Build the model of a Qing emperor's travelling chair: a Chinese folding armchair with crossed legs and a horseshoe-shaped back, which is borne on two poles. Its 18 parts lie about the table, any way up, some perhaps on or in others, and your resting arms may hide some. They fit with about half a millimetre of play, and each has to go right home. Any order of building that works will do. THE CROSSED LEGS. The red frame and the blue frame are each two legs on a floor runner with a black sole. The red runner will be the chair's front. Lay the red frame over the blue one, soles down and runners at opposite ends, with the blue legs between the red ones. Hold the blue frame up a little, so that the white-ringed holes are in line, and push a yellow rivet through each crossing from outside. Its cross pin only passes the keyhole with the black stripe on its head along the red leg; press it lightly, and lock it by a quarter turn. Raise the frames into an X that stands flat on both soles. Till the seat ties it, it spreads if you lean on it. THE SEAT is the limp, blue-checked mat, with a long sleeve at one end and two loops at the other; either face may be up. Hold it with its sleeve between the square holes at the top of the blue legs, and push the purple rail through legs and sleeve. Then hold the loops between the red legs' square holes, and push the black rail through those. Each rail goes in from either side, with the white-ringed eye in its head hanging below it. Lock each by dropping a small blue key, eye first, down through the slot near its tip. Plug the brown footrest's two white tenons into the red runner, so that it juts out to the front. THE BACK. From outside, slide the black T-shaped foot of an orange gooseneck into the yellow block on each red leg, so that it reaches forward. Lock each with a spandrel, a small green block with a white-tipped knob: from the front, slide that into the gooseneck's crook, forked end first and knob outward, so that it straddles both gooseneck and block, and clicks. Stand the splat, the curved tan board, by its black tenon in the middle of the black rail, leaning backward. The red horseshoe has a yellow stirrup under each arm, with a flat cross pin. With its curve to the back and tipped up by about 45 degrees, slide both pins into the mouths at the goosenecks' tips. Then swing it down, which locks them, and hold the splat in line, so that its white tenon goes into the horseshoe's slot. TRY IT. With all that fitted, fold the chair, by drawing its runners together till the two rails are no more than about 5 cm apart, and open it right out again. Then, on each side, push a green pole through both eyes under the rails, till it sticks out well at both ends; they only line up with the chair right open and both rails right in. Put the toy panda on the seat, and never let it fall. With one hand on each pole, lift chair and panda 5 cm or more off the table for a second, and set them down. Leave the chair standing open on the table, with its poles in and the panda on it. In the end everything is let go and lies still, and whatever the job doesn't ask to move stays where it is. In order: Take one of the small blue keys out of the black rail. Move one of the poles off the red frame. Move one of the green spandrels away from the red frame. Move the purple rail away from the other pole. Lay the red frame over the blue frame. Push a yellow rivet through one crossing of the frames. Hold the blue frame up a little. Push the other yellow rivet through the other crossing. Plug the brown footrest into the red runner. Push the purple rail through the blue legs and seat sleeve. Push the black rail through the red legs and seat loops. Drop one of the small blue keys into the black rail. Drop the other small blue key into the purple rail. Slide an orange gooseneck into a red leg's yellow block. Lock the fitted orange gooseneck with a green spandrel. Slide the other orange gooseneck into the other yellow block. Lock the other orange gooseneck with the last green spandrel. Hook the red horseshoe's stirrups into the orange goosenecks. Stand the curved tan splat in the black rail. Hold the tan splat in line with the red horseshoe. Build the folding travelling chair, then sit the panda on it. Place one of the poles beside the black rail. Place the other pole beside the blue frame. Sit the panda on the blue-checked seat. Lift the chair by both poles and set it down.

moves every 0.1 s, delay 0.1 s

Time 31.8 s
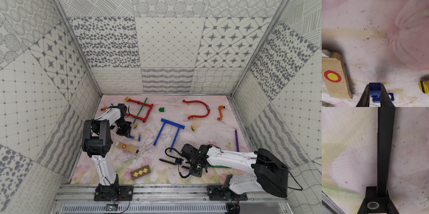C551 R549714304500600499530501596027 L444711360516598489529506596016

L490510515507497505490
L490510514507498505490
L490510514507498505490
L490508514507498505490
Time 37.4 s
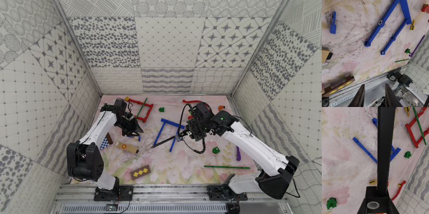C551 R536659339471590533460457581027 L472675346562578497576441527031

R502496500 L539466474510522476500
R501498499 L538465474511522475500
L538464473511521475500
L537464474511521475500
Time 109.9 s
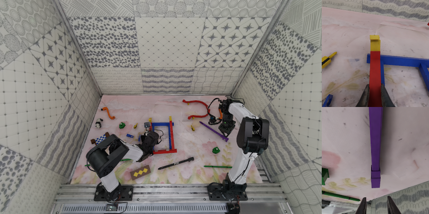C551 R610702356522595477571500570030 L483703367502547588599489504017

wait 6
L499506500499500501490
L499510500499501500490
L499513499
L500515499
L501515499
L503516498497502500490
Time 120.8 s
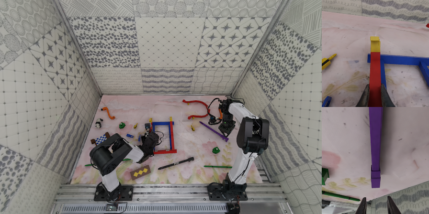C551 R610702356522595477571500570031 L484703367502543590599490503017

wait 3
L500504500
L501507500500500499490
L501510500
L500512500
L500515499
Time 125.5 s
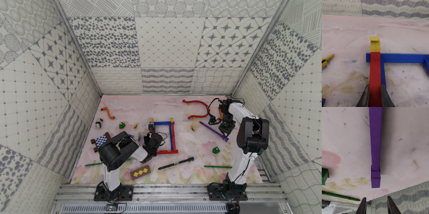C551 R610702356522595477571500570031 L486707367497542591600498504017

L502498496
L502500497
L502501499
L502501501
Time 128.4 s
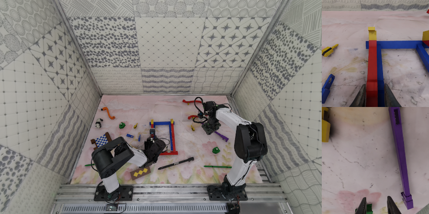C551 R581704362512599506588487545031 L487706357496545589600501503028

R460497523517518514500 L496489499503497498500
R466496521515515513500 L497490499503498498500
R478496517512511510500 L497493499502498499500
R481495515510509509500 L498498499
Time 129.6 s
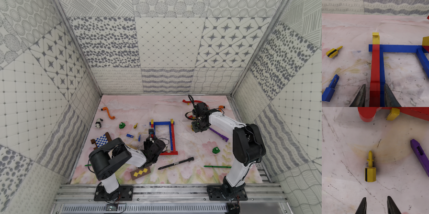C551 R562705368496597523598499520031 L486703357495543590600500506028

R491494510506502504500
R494494509506502503500
R496494508505501503500
R496494507505501502500
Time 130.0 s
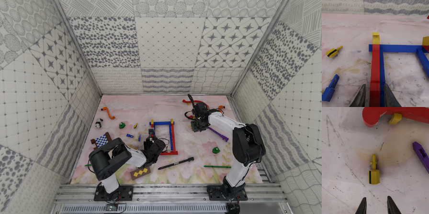C551 R561705369494597525598501518031 L486703357495543590600500506028

R496494507505501502500
R497495506504501502500
R498496505503500501500
R499498503
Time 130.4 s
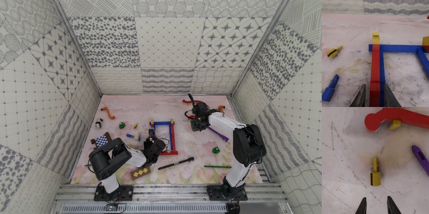C551 R560704370493596528598502517031 L486703357495543590600500506028

hold
hold
hold
R500509502
R499516504
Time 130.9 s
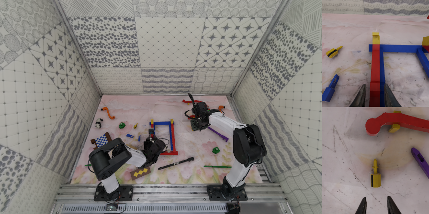C551 R560703371493595529598502517031 L486703357495543590600500506028

R499521505
R499523506
R499523505
R500522503
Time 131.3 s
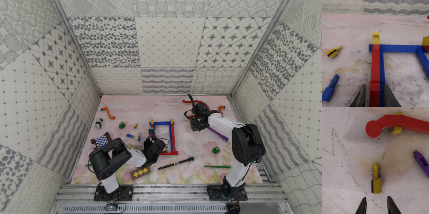C551 R559706373492595531598503517031 L486703357495543590600500506028

R500520503
R500520502
R500521502
R501521502
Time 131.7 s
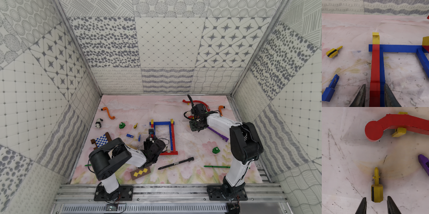C551 R559709374492595531598503517031 L486703357495543590600500506028

R501519501
R501516500
R501514499
R502513499
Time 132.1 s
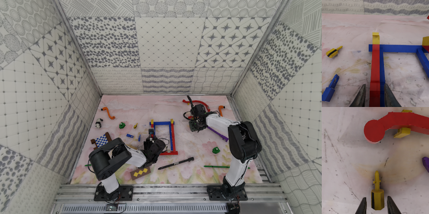C551 R559711375492594532598503517031 L486703357495543590600500506028

R502513498497500499500
R502513497497500499500
R502513497497500499500
R502511497497500499500
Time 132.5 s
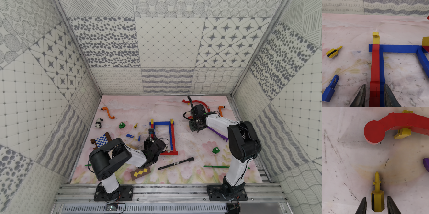C551 R559712375492595531598503517031 L486703357495543590600500506028

R501506499
R501502500
hold
R501499501500500500469
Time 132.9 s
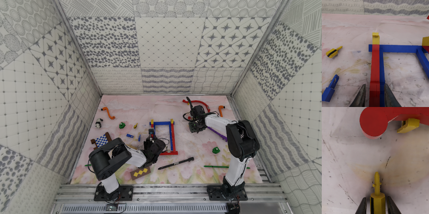C551 R559714374493595529598502517031 L486703357495543590600500506028

R501499501500500500469
R500499501500500500482
R500499500500500500482
R500499501500500500482
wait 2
R500489500
R500479500
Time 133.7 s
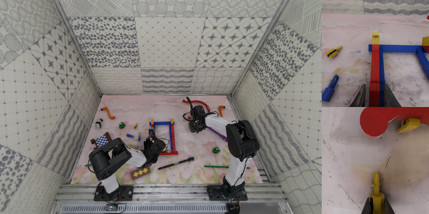C551 R559714374493595529598502517018 L486703357495543590600499506028

R500470501
R499462502
R500467501
R500475500
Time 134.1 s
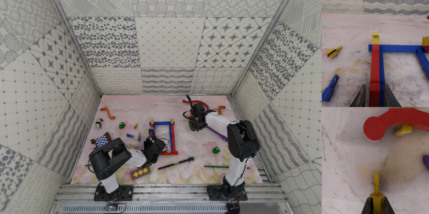C551 R559710374493596527598502517018 L486703357495543590600499506028

R501484498
R500488499
R500487501
R499487502503500501490
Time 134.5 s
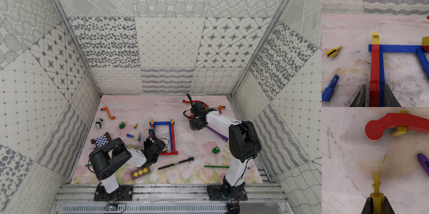C551 R559708374493596527598502517018 L486703357495543590600499506028

R499488502503500501490
R499490503
R499494503
R500498501
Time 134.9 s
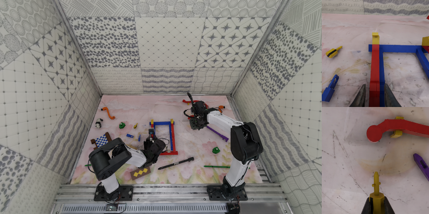C551 R559705374493596529598502517018 L486703357495543590600499506028

R500501500
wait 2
R497496497503493499490 L503500504497504506500
R494490495507486499490 L506499509494507513500
R493486493510480499490 L508499512491510518500
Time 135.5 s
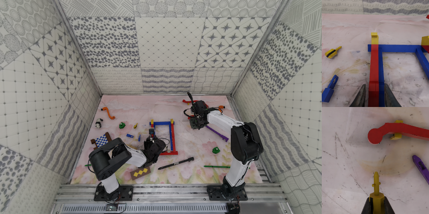C551 R559703374492595530598502519018 L488703357496544590600501504028

R490485493511477499490 L507501512489512522500
R487486494512475498490 L503506511487513524504
R486489495512474497490 L502509510486514525500
R486490494513474497490 L502510510486515525500
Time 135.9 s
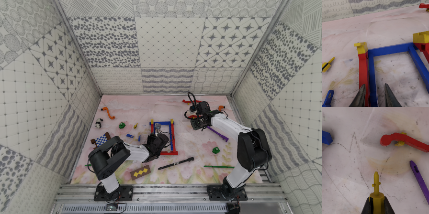C551 R557697372486591538592498538018 L493701362498549587598517492030

R486489495514475496490 L503511509485515525500
R486489495515475496490 L503513509484516525500
R485490496515476496490 L503513509484516525500
R485493496516476495490 L502514509484517524505
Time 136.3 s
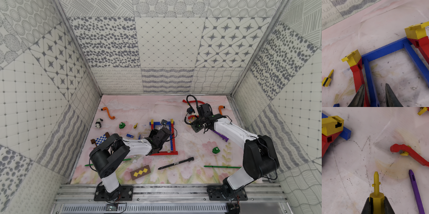C551 R555693370480587545582490556018 L496700366499557582592532478031

R485496496516476495490 L501514508484517524505
R485499496516476495490 L501514508483517523500
R485500497517477495490 L502513508483518522500
R485503498518477495490 L502513508483518521500
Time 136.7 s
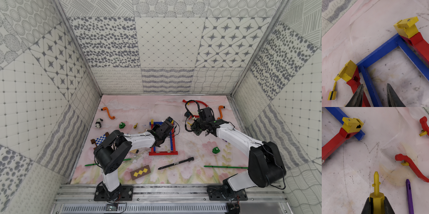C551 R552691367473581552566476571018 L500700371500567574577547457036

R484504498519477495490 L502513507483519521500
R484507499519477495490 L502514507482520520505
R483508499520477495490 L502513507482520519505
R482510499520477495490 L501513507482520518500
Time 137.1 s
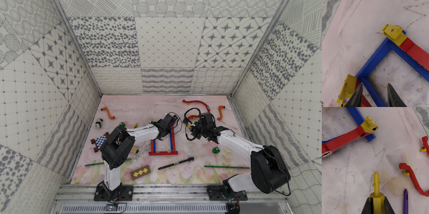C551 R550695364467575557548462579018 L504700375500576565559552439039

R482511499521477495490 L501513506482521518500
R482511500522478495490 L501514506481521517500
R482512500523479495490 L501514505481521516500
R482513499523479495490 L501514505480522515500
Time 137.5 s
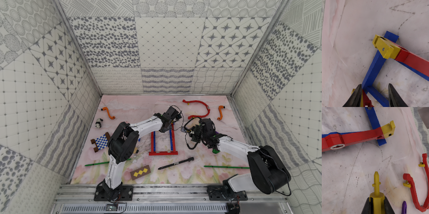C551 R547700362459568561529447580018 L508699380501584555539550423040

R483516499523480494490 L500514504480522514500
R484515499523481494490 L500514503480522513500
R484511499522483495490 L498515500481520512500
R485505501520486497490 L496516497482517510500
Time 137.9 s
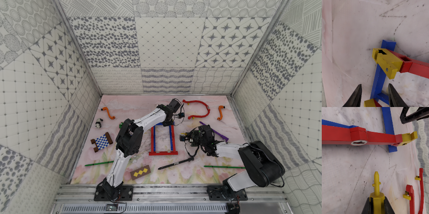C551 R545707361453561564510432573018 L512699385501590544517543411040

R484499502516489499490 L492516493486512508500
R484497502512492500490 L490516490489507506500
R485498499509494500490 L489514491491503504500
R487502497506496500490 L491512494493501503500
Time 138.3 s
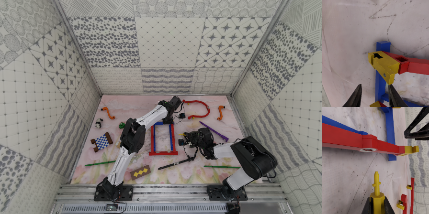C551 R541708361448554567501423563018 L512700386501593536504536407040

R489506496504497499490 L493511497495500502500
R491508496503498499490 L493511498496500502500
R495508497 L494511499496500502500
R498507498 L496508498
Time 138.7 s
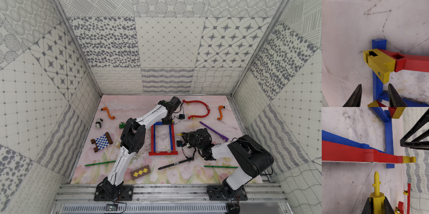C551 R537707361445551567499420560018 L511701385500594533503533406040

R500506498 L498504499
R501506497
R501507497 L501497500
R501508497 L501498501
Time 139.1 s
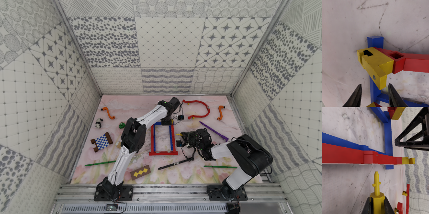C551 R537707361445550567499419559018 L510703384498595530502530405040

R500507497 L501498501
R500504498 L501498501
L501498500
hold
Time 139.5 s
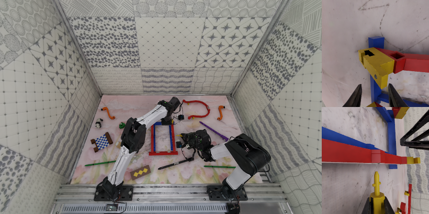C551 R537709360446551567498420559018 L510703384499595531502531405040

hold
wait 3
L500508502
L500515504
L500521505
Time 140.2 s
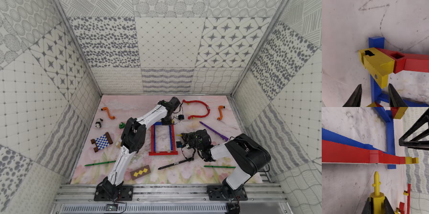C551 R537709361446550567498419559018 L510703385499595531502531405040

L499525505
L498524504
L498521504
L498518504
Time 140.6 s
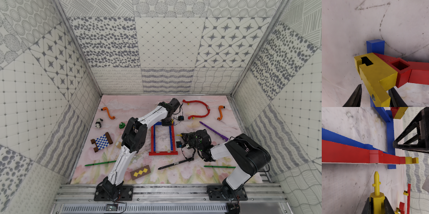C551 R537709361446550567498419559018 L511707385499595531502531405040

L498517504
L497519503
L497520503
L497519502
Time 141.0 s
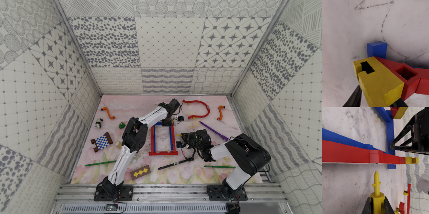C551 R537709361446550567498419559018 L511709386499595531502531405040

L498516502
L497512501
L497510500
L497510500
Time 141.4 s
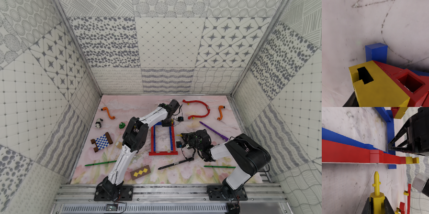C551 R537709361446550567498419559018 L511711387499595531502531405040

L497510500
L497509500
L498506500
L500503499
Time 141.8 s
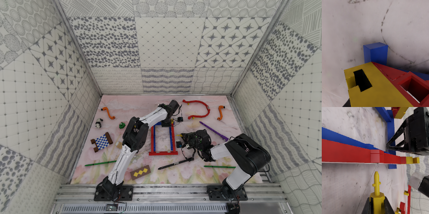C551 R537709360446551567498419559018 L510713387498595531502531405040

hold
hold
L501500499500500499460
L501500499500500499460
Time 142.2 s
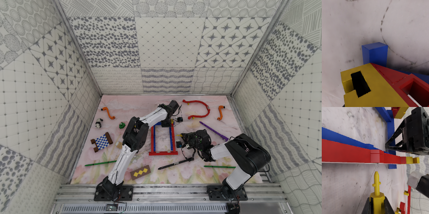C551 R537709360446551567498419559018 L510714387499595530502530405033

L500500499500500500475
L500499499500500500474
L500500499500500500474
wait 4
L499500495496500500490
L497501490493500501490
L496501486489501501490
L495502482486501502490
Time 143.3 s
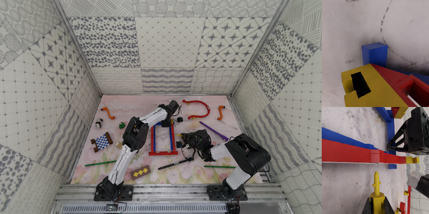C551 R537709360446551567498419559018 L510714387499595530502530405026

L495501481484501502490
L494500480483501502490
L495499485486501501490
L497499488489500501490
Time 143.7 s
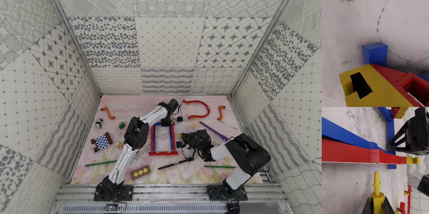C551 R537709360446551567498419559018 L510714386499597524502524403026

L498498492493500501490
L499498496495500500490
L500497499497500500490
L501496502
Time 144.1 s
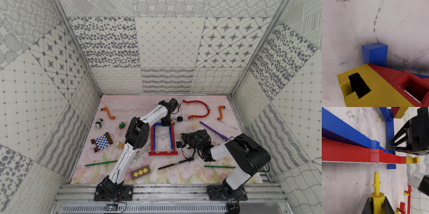C551 R537709360446551567498419559018 L510714386499598519502519402026

L501496501
L501496501
L501496501
L501496501
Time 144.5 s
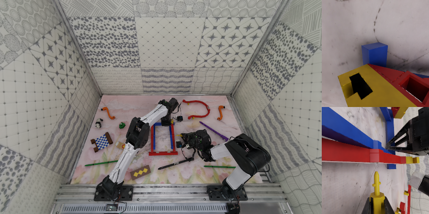C551 R537709360446551567498419559018 L510714386499599517502517401026

L501496501
L501496501
L501496501
L501497501
L501497501
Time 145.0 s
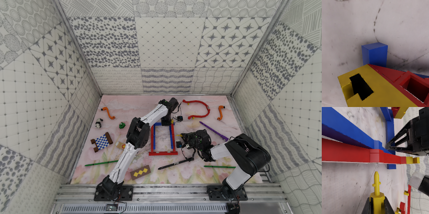C551 R537709360446551567498419559018 L510714386499599516502516401026

L501497501
L501497501
L501497501
L500497501
R497501498500501500490 L500497501
R495501497499502499490 L500497501
R493502496499503499490 L500497501
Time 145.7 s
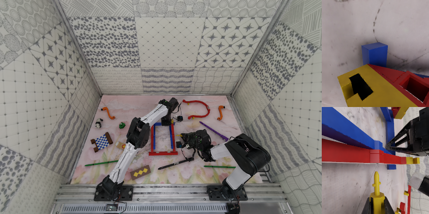C551 R536709360446551567498419559018 L510714386499599516502516401027

R497501498499503499490 L500497502
R500500501500503499490 L500497501
R502500503500503500490 L500497501
R502499503 L500497501
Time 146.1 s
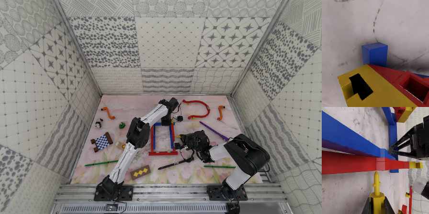C551 R535710359446552566497420560018 L510714386499599516502516401027

R501499502 L500498501
R501499502 L500498501
R501499502 L500498501
L500498501
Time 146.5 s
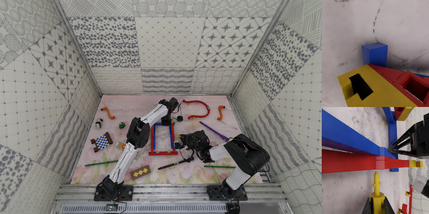C551 R535710359447552567498420560018 L510714386499599516502516401027

R499498501 L500498501
R499499501 L500498501
R499499501 L500498501
R499498501 L500498501
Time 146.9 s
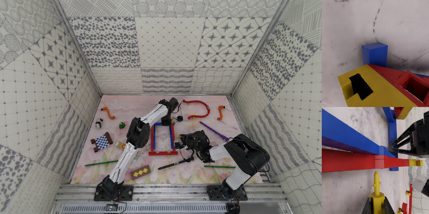C551 R535710359448552568498420560018 L510714386499599516502516401027

R499498501 L500498501
R499498501 L500498501
R498497501 L500498501
R497496502 L500498501
R497497502
R498497502 L500498501
R499498501
hold
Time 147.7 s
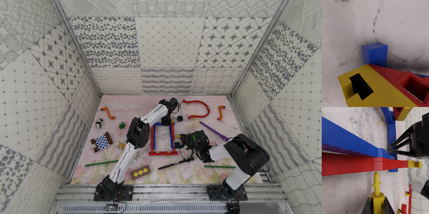C551 R535709359447552568498420560018 L510714386499599516502516401027

hold
hold
hold
hold
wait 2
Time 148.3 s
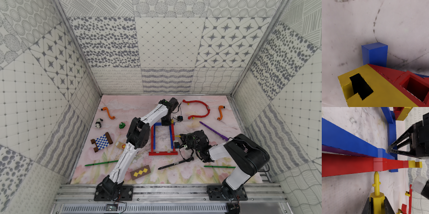C551 R534709359448552567498420560018 L510714386499599516502516401026

hold
R500498501
R500498501
R498498500
R497498500
R495498500
R494499500
R494500500
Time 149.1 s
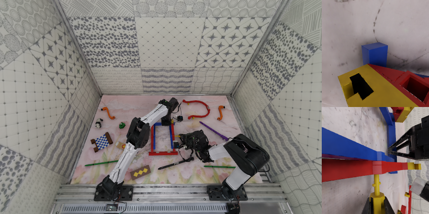C551 R533709359447552568498420560018 L510714386499599516502516401026

R492500501
R493500501
R494499501
R496500501
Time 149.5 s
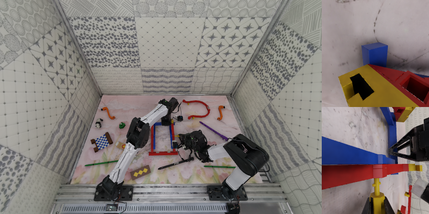C551 R533709359449552568498420560018 L510713386499599516501516401026

R496500501
R497500501
R497500501
R497500501
R497500501
hold
